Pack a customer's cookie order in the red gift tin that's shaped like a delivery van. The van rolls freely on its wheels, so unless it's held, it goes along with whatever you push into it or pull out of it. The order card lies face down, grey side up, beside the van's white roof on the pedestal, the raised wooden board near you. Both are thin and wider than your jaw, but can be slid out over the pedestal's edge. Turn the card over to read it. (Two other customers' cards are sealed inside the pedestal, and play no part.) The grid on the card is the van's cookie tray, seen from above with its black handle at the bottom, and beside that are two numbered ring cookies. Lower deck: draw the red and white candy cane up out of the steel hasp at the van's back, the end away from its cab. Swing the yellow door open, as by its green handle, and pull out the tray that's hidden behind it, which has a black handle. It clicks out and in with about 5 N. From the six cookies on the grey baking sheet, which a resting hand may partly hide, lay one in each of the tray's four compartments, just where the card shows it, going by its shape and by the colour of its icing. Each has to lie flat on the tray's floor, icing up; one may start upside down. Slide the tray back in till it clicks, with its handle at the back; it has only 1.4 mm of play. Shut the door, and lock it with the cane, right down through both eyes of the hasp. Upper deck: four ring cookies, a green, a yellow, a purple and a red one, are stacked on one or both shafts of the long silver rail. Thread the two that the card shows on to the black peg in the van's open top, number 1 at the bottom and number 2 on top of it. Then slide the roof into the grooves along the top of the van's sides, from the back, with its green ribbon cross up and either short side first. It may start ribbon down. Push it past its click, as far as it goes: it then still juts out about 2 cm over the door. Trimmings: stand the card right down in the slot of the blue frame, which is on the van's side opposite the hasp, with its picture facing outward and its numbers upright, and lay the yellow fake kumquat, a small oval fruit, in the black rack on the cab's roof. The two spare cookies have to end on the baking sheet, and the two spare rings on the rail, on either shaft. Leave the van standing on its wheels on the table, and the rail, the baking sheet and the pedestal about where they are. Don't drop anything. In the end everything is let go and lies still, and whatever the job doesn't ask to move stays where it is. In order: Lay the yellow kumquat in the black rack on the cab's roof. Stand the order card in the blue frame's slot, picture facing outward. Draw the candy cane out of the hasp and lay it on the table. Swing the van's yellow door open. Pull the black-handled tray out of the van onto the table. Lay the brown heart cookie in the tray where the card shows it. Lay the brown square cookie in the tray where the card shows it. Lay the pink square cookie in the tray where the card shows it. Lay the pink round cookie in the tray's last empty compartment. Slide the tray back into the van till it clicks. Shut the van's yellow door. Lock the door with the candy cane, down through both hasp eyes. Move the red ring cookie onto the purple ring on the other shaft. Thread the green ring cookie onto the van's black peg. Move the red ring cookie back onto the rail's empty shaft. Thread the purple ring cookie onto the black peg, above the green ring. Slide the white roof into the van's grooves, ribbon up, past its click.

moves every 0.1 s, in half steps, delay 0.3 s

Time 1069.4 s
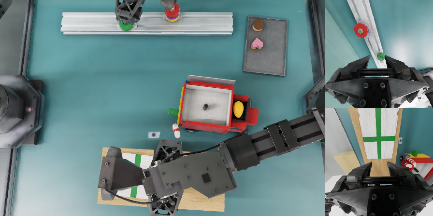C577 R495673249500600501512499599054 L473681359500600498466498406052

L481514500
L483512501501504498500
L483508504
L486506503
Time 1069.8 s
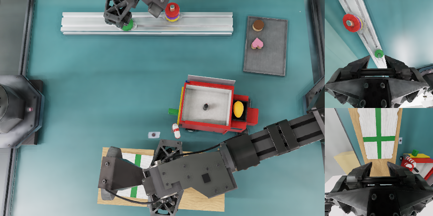C577 R495673249500600501512499599054 L469684358500600498461498408052

L486504503501502498500
L487504501
L487502501502502501500
L491498504
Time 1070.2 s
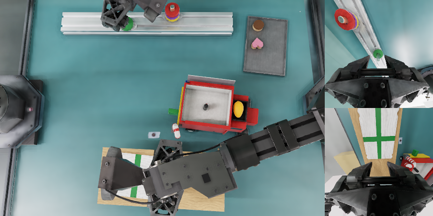C577 R495673249500600501512499599054 L467687358500600498459498409052

L495494504
L495494504
L496494502
L496494502
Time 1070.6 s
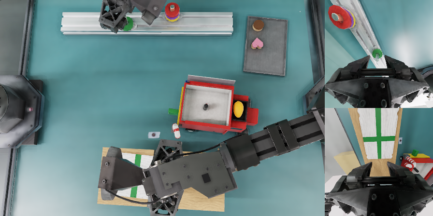C577 R495673249500600501512499599054 L466688358499600499458498409052

L496494502
L498494503
L499494502
hold
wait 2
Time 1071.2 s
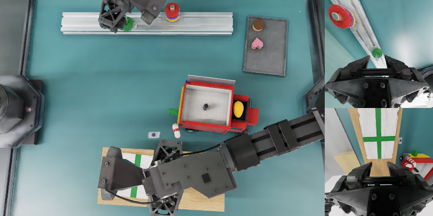C577 R495673249500600501512499599054 L466687358499600499458499409052

hold
L499510502
L496516502
L497522501
L497516501
L501520498
L498524499
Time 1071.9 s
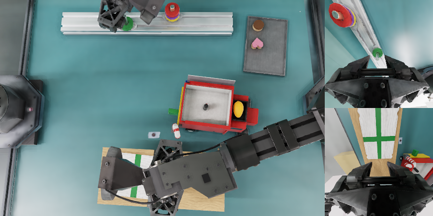C577 R495673249500600501512499599054 L465688359500600500458500409052

L499528497
L498530496
L499526497
L499522497
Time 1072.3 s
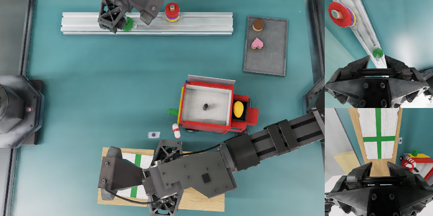C577 R495673249500600501512499599054 L465689359501600500458500409052

L498518496
L499516497
L497516498
L498514499
